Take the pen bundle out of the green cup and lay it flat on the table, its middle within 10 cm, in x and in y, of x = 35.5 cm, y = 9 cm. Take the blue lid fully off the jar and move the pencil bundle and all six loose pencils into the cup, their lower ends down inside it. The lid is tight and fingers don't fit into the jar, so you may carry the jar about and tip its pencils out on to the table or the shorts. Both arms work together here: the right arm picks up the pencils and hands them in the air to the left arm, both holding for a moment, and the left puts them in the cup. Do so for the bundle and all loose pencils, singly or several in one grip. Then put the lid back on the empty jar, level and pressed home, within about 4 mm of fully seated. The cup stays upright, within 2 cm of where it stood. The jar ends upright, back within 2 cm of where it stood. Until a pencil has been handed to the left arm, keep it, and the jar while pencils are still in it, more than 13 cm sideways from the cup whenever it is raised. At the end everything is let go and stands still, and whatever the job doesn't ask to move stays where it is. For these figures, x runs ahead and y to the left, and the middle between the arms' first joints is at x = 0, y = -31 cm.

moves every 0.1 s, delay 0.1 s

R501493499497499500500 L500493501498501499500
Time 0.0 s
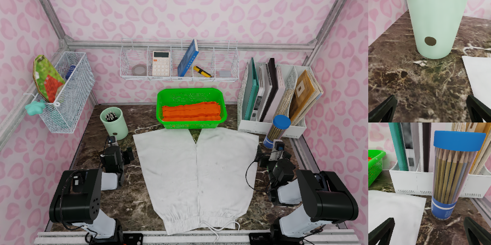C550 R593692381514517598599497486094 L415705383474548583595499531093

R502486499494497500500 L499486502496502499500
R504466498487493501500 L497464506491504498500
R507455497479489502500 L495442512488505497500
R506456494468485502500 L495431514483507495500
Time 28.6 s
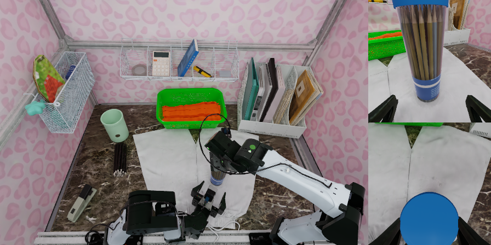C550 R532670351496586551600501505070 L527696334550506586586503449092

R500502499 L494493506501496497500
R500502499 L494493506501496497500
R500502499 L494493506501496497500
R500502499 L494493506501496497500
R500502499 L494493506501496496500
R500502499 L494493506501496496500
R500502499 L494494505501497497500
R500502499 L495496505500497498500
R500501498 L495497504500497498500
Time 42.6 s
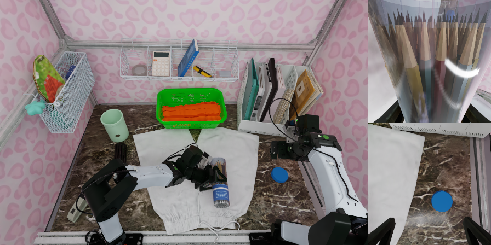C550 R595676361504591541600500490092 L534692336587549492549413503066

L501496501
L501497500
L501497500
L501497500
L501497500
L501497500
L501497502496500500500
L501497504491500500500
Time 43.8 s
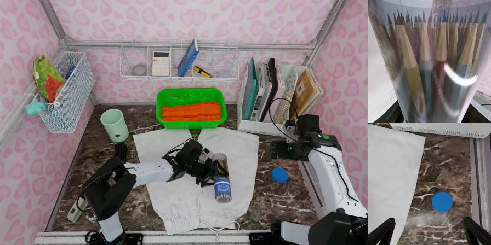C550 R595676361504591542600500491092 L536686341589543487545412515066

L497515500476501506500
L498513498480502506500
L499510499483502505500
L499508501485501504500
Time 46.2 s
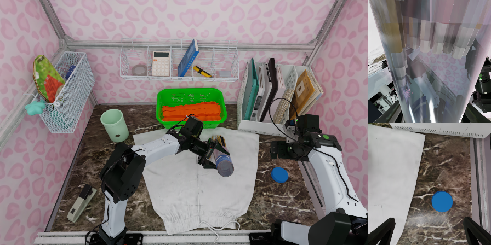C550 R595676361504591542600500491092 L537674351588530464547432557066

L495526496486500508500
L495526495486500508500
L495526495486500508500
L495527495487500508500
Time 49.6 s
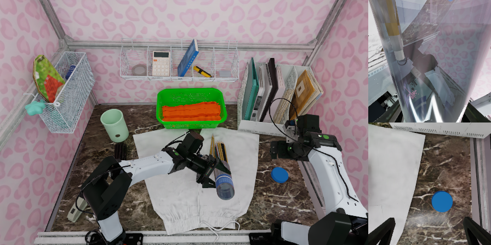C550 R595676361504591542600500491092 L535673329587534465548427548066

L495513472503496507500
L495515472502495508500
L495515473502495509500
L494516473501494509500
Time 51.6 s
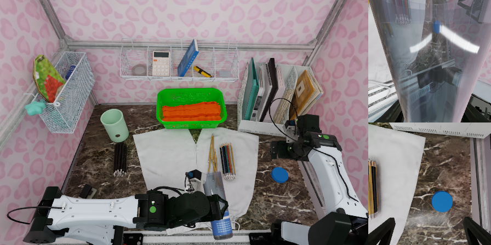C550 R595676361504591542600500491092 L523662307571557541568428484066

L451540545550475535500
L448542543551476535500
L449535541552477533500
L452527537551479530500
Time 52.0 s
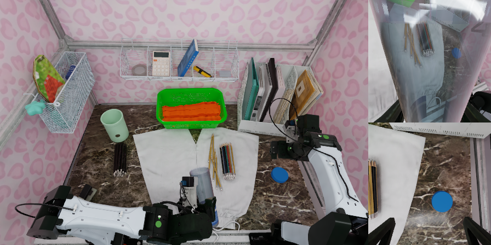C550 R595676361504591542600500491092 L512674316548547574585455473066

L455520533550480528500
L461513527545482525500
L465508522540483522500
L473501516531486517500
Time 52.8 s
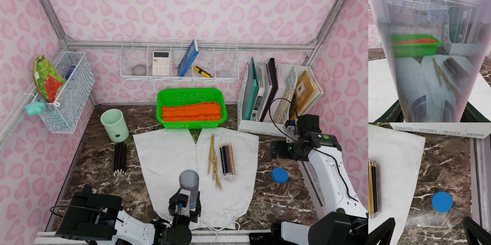C550 R595676361504591542600500491092 L502678325529504596595490472066

L485509505504492512500
L486515504503493514500
L487518504502493515500
L487521504502494516500
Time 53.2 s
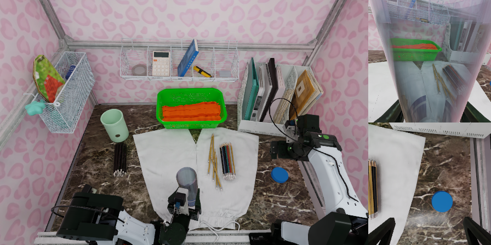C550 R595676361504591542600500491092 L501675325527501596595486473066

L487522504502494517500
L488521504502494516500
L488522504502494516500
L488522504502494516500
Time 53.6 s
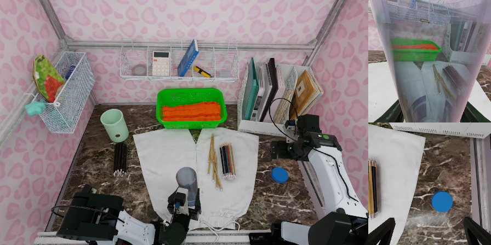C550 R595676361504591542600500491092 L501675326527501596595486474066

L488522503502494517500
L487522503502494517500
L488522504502494517500
L488522503502494517500
L488522503501494517500
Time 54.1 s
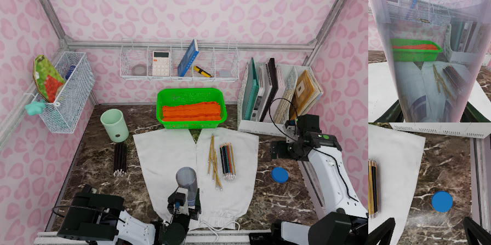C550 R595676361504591542600500491092 L501675326526501596596486474066

L488523503501494517500
L488522503501495516500
L489519503502495514500
L489517503502495513500
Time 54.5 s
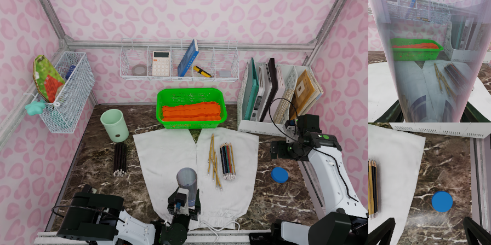C550 R595676361504591542600500491092 L501676326526502596596489474066

L489518503502495514500
L489520503502495515500
L489521503502495516500
L489522503502495516500
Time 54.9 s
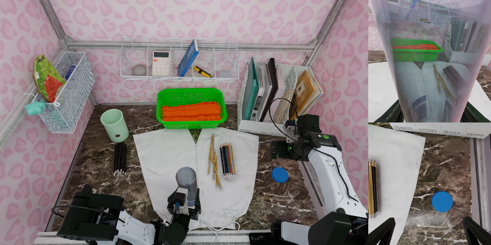C550 R595676361504591542600500491092 L501675326526501596596486474066

L489523503501495517500
L489523503501495517500
L489523503501495517500
L489520503502495515500
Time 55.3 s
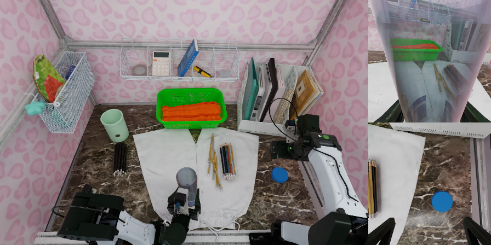C550 R595676361504591542600500491092 L501676326526502596596489474066

L489518503502495514500
L489518503502495514500
L489520503502495515500
L489521503502495516500
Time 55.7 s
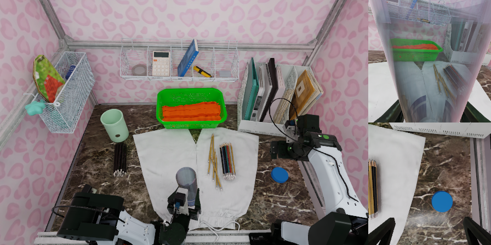C550 R595676361504591542600500491092 L501675326526501596596486474066

L489522503501495516500
L489523503501495517500
L489523503501495517500
L489520503502495515500
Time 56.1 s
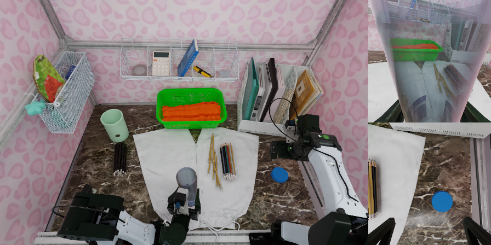C550 R595676361504591542600500491092 L501676326526502596596489474066

L489518503502495514500
L489518503502495514500
L489520503502495515500
L489521503502495516500
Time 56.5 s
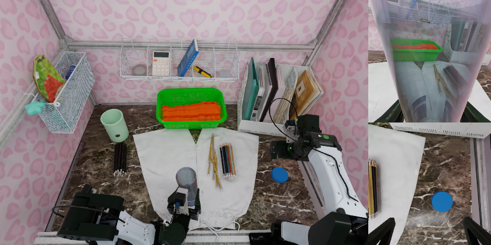C550 R595676361504591542600500491092 L501675326526501596596486474066

L489522503501495516500
L489523503501495517500
L489523503501495517500
L489520503502495515500
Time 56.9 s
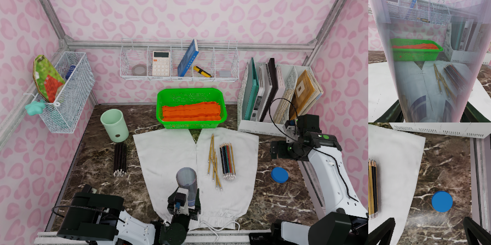C550 R595676361504591542600500491092 L501676326526502596596489474066

L489518503502495514500
L489518503502495514500
L489520503502495515500
L489521503502495516500
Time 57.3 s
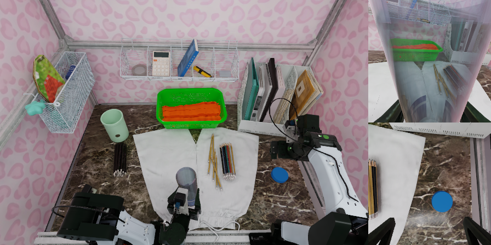C550 R595676361504591542600500491092 L501675326526501596596487474066

L489522503501495516500
L489523503501495517500
L489522503501495517500
L489520503502495515500
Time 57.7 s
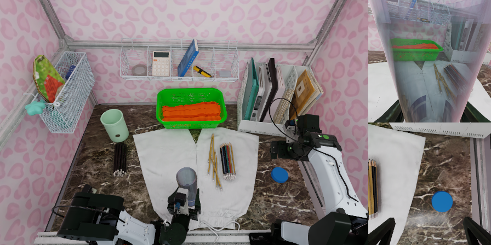C550 R595676361504591542600500491092 L501676326526502596596489474066

L489518503502495514500
L489518503502495513500
L489520503502495515500
L489521503502495516500
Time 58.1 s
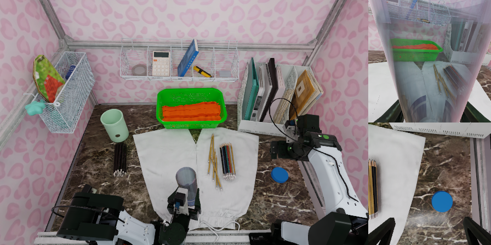C550 R595676361504591542600500491092 L501675326526501596596486474066

L489523503501495517500
L489523503501495517500
L489523503501495517500
L489520503502495515500
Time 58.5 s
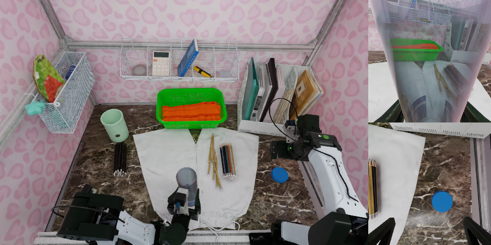C550 R595676361504591542600500491092 L501676326526502596596489474066

L489518503502495514500
L489518503502495513500
L489520503502495515500
L489521503502495516500
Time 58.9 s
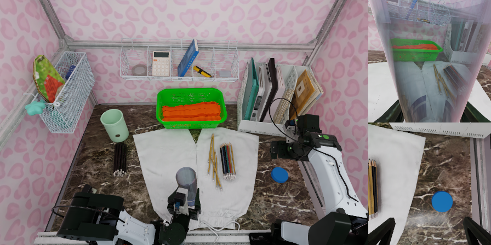C550 R595676361504591542600500491092 L501675326526501596596486474066

L489522503501495517500
L489523503501495517500
L489522503501495517500
L489519503502495515500
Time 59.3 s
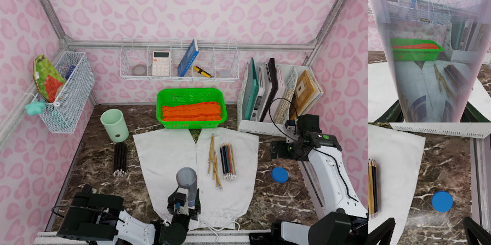C550 R595676361504591542600500491092 L501676326526502596596489474066

L489518503502495514500
L489518503502495513500
L489520503502495515500
L489521503502495516500
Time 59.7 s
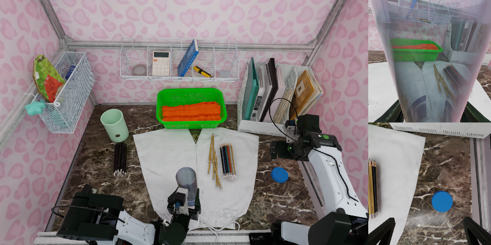C550 R595676361504591542600500491092 L501675326526501596596486474066

L489522503501495516500
L489523503501495517500
L489522503501495517500
L489520503502495515500
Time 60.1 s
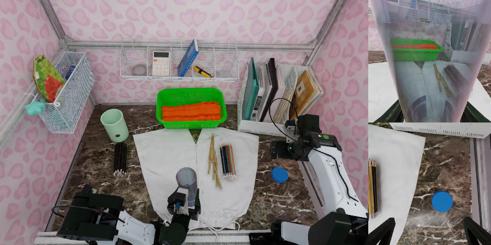C550 R595676361504591542600500491092 L501676326526502596596489474066

L489518503502495514500
L489518503502495513500
L489520503502495515500
L489521503502495516500
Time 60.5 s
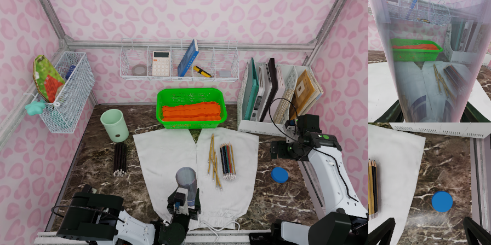C550 R595676361504591542600500491092 L501675326526501596596486474066

L489523503501495517500
L489523503501495517500
L489523503501495517500
L489519503502495515500
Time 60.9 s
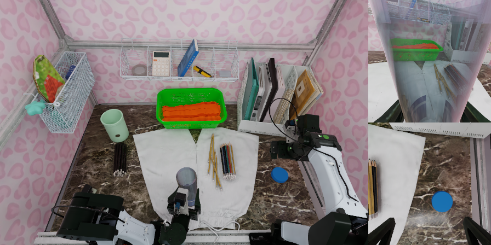C550 R595676361504591542600500491092 L501676326526502596596489474066

L489518503502495514500
L489518503502495513500
L489520503502495515500
L489521503502495516500
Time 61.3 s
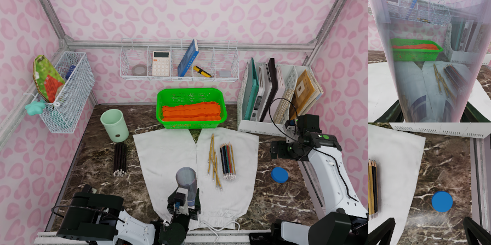C550 R595676361504591542600500491092 L501675326526501596596486474066

L489522503502495516500
L489523503501495517500
L489523503501495517500
L489522503501495517500
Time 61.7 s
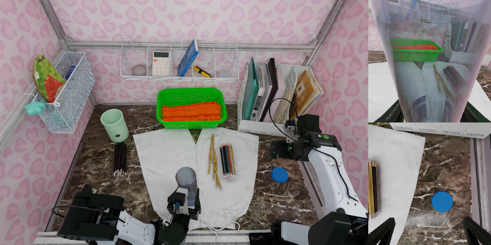C550 R595676361504591542600500491092 L501676326526502596596488474066

L489519503502495515500
L489518503502495514500
L489518503502495513500
L489520503502495515500
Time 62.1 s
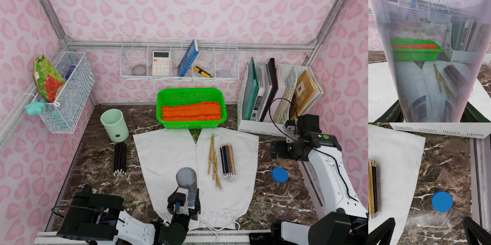C550 R595676361504591542600500491092 L501675326526501596596487474066

L489521503501495516500
L489522503501495517500
L489522503501495516500
L489519503502495515500
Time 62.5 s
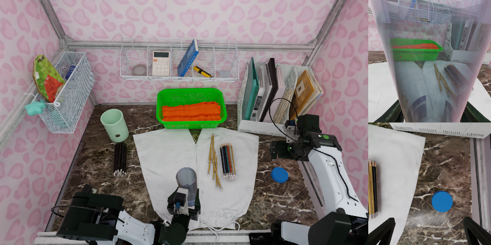C550 R595676361504591542600500491092 L501676326526502596596489474066

L490518503502495514500
L490518503502495514500
L490520503502495515500
L490521503502495515500
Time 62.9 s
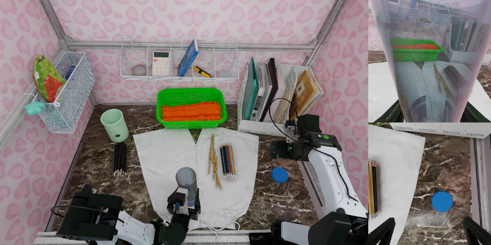C550 R595676361504591542600500491092 L501675326526501596596487474066

L489522503502495516500
L489522503501495516500
L489522503501495516500
L489522503501495516500
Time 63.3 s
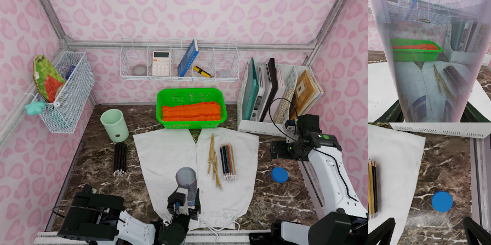C550 R595676361504591542600500491092 L501676326526502596596488474066

L489519503502495515500
L489518503502495514500
L489518503502495514500
L489520503501495515500
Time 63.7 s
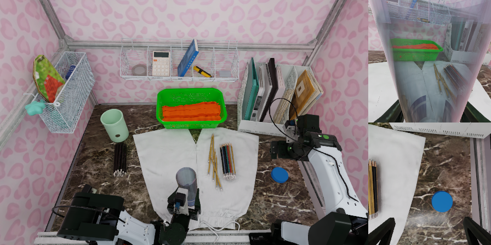C550 R595676361504591542600500491092 L501675326526501596596487474066

L489521503501495516500
L489521503502495516500
L489519503502495515500
L489519503502495514500
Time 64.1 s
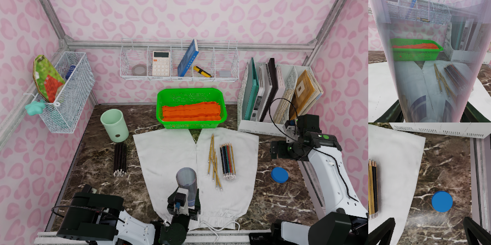C550 R595676361504591542600500491092 L501675326526501596596487474066

L489521503501495515500
L489521503501495516500
L489522503502495516500
L489519503502495515500
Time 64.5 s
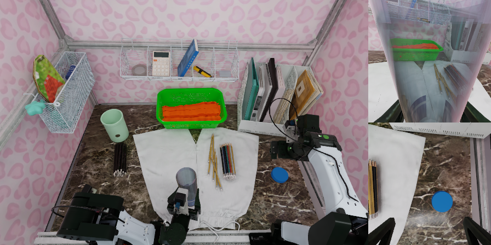C550 R595676361504591542600500491092 L501676326526502596596488474066

L489519503502495514500
L489521503501495516500
L489522503501495516500
L489521503502495516500
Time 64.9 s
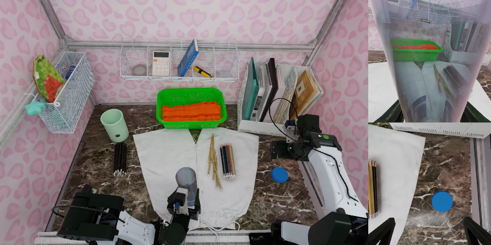C550 R595676361504591542600500491092 L501676326526502596596488474066

L489519503502495515500
L489519503502495514500
L489521503501495516500
L489522503501495516500
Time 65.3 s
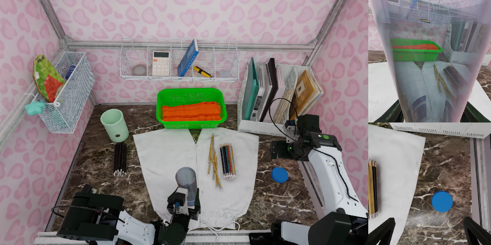C550 R595676361504591542600500491092 L501675326526501596596487474066

R492501499 L488532504502494519490
R484503498498500500500 L486539504502493519490
R464506497494499500496 L484548505502493520490
R450509494491500500500 L481551505503492521490
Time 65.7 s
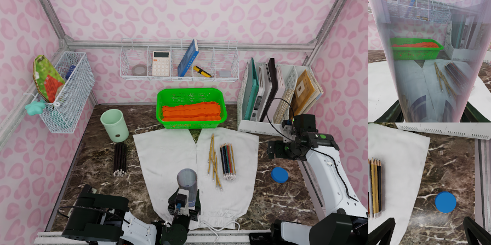C550 R589676362501591541600501495091 L501681326526503597596493474066

R440511492488501500493 L479547506503492519490
R439511491487504500495 L478542505503492518490
R441510490487506499494 L479532505502492515490
R443510490487507498500 L481527505502492513490
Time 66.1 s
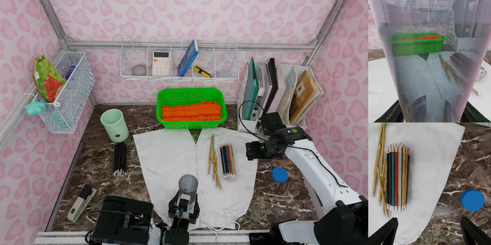C550 R564679361497595530600502503083 L499691326524504597597501476066

R453509490489507498495 L482523505502493513490
R462508491490507498500 L482522504502493513490
R477506493493507497500 L483518504502493513490
R487504494494506497500 L483518504502494514490
